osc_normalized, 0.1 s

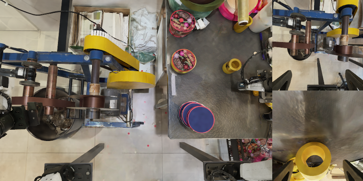R 354 -484 42, 2 -25 -97, 100 -5 4, 85. L 272 395 253, 43 -2 -90, 3 -100 3, 94. Camera 233 53 843, 14 0 -99, -1 -100 0

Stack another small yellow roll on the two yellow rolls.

[0.000, 0.000, -0.010, 0.000, 0.000, 0.000, -0.81, 0.000, 0.000, 0.000, 0.000, 0.000, 0.000, -1.00]
